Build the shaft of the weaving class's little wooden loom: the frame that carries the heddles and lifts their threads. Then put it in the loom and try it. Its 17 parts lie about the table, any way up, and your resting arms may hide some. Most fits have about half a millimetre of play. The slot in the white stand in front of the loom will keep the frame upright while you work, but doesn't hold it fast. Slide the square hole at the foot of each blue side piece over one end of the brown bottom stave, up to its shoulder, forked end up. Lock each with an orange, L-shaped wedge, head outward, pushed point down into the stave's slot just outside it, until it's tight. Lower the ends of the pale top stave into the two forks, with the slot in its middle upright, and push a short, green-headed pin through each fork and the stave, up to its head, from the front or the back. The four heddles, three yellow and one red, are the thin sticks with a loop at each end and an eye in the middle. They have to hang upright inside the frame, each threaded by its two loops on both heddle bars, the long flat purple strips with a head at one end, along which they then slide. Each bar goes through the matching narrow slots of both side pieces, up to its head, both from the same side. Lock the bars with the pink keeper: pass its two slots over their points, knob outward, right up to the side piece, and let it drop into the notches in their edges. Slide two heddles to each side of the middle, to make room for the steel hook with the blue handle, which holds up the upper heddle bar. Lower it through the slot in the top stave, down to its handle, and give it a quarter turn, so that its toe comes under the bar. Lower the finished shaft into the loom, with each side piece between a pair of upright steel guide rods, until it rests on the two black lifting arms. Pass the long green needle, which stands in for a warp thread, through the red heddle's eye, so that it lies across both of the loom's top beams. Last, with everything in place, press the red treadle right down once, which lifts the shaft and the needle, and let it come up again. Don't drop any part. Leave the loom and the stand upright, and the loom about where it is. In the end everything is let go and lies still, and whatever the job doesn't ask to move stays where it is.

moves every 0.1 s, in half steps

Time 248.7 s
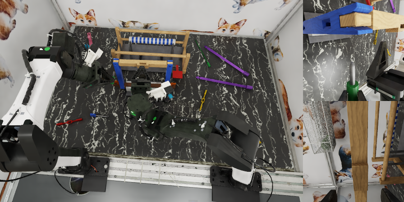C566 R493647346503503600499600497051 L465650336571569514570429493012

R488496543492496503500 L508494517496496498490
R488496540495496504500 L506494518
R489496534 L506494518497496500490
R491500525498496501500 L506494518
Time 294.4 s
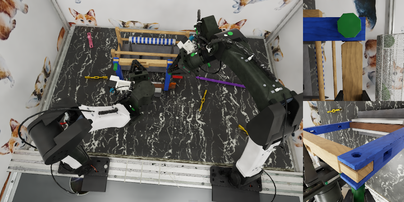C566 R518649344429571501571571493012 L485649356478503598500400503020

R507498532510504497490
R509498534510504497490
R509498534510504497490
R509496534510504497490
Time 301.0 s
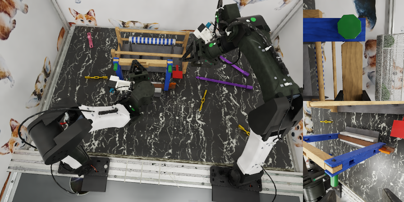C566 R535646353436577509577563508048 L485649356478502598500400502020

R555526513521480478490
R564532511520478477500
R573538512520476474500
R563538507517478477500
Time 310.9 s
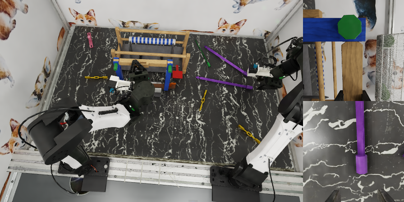C566 R626689352477597505524501597043 L485649356478502598500400502019

R494496512
R493496511
R495496509
R496496505
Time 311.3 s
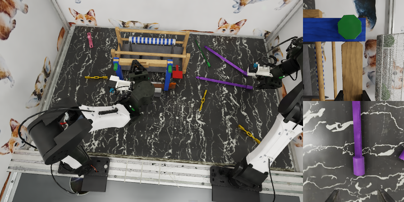C566 R626688352476597506524500597043 L485649356478502598500400502019

R495496504
R497496502
R497496502
R497496502
R497496502
R497496502
R497498502
R497498502
R497498502
R498496501
R498496501
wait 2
R498496501
R498500501
R500502500
R498510504
R495518506
R492532509
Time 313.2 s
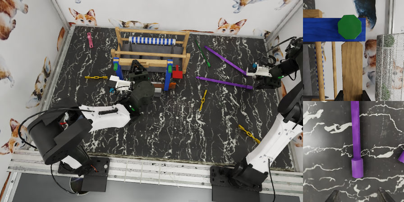C566 R625690353476597507523499597043 L485649356478502598500400502019

R491540507
R493542508
R496540508
R497536510
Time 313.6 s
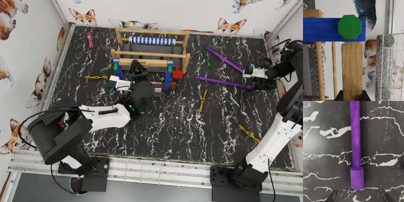C566 R624694354476597507523498597043 L485649356478502598500400502019

R495536506
R496532505
R494530502
R494530499
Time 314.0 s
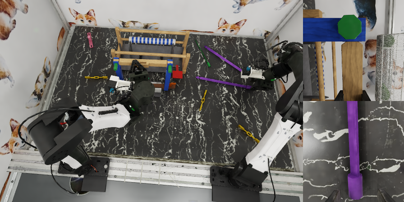C566 R623697355476597507523498597043 L485649356478502598500400502019

R492530496
R495522496
R498514501
R500508503500502500494
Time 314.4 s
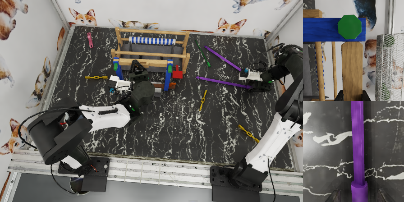C566 R622699354476597507523499597042 L485649356478502598500400502019

R501506502500502500494
R500506500
R500506500
R500506500
R500506500
R500506500498502501494
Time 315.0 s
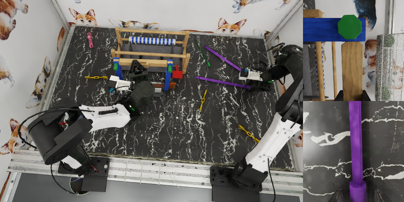C566 R622699354476597507523498597036 L485649356478502598500400502019

R500506500498502501494
R499506498
R499506498
R500506500
R500506497
R499506498498500501494
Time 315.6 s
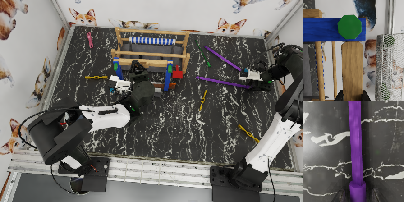C566 R622699354476597507523498597031 L485649356478502598500400502019

R499506498498500501494
R499506498
R502506499
R502506499
R500506497
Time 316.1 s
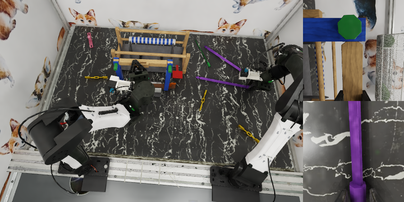C566 R622699354476597507523498597026 L485649356478502598500400502019

R502506499497500500473
R502506499497500500473
R502506499498500501484
R502506499497500500484
R502506499497500500484
R502506499
R502506499
R502506499
R502506499
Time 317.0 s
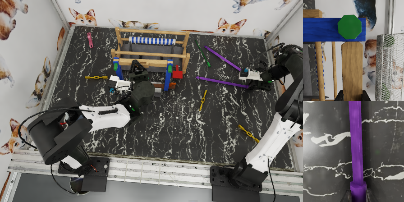C566 R622699354476597507523499597017 L485649356478502598500400502019

R502506499
R502504499
R502504499
R502504499
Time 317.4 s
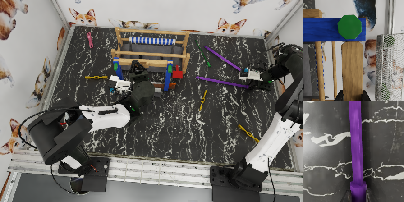C566 R622699354476597507523499597017 L485649356478502598500400502019

R502504499
R502504499
R502504499
R502504499
R502504499
R502504499
R502504499
R502504499
R502504499
R502504499
R502504499
R502486506503500498490
R504468512508500497490 L498498501
R505460509508500497490
R503452508508500497490
R501442504506500498490
R500434503
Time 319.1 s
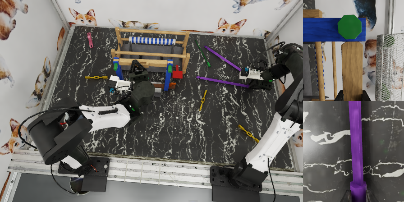C566 R623698355477597507523499597017 L485649356478502598500400502019

R496420501507500499490
R492410499508500501490
R484398505520496500490
R478386517533494497490
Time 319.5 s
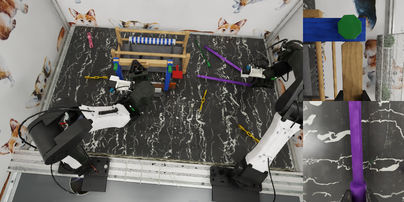C566 R622694354477597507523499597017 L485649356478502598500400502019

R465368520546490494490
R454360523556488494490
R448362520562486495490
R449368522568486496490
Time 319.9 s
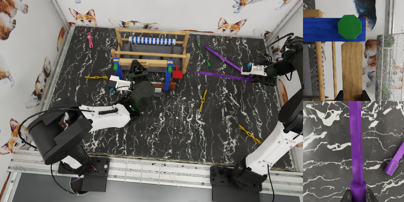C566 R616681354480595523518481596017 L485649356478502598500400502019

R448376518568484496490
R447380516568484496490
R444382513569482494490
R442386510569482494490
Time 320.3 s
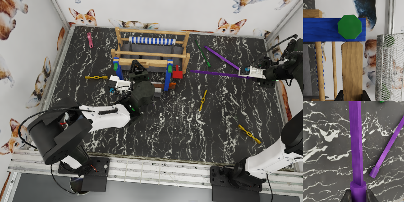C566 R608671352480589542512460591017 L485649356478502598500400502019

R458402515558484496490
R463406514553486497490
R464412513549488498490
R460420501546490500490
